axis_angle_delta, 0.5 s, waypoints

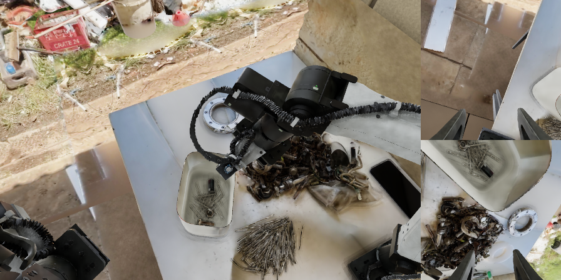R 340 2 208, 29 7 -95, 90 32 30, 43. L 244 375 295, 41 16 -90, 37 -93 1, 59. Camera 121 199 713, 46 -21 -86, -42 -91 0

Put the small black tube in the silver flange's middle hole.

right position: 1.6 5.6 -1.8; rotation: -0.37 -0.05 0.93 27.4; gripper: 4.3
left position: -0.7 -0.5 1.4; rotation: 0.45 -0.89 0.05 1.4; gripper: 6.0
